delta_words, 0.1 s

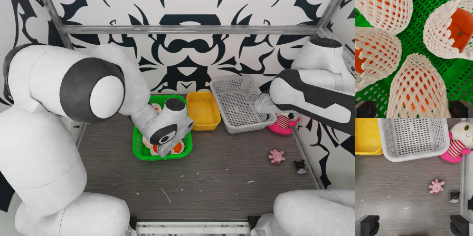R 366 536 431, 1 100 -2, 100 -1 2, 78. L -5 777 452, 0 100 1, 65 0 76, 78. Camera 858, 0 79 62, 100 -1 0

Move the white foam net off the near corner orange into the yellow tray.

R open 1 L right 4 down 7 away 4 tipaway 0 open 1
